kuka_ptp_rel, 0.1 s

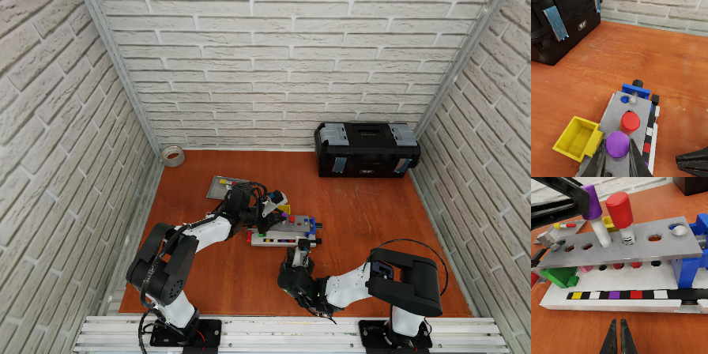R joints 73 105 33 32 55 49, 236 -8 52, 91 18 -38, 9 -97 -24, 3. L joints -26 95 49 10 41 24, 327 21 128, 25 -86 -45, -95 -30 3, 19. Camera -118 80 895, 62 0 -78, 0 -100 1

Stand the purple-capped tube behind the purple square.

R: GRIP(2.9)
L: PTP_REL {A1 0.00, A2 0.34, A3 -0.30, A4 0.63, A5 0.00, A6 0.00}
L: GRIP(0.0)
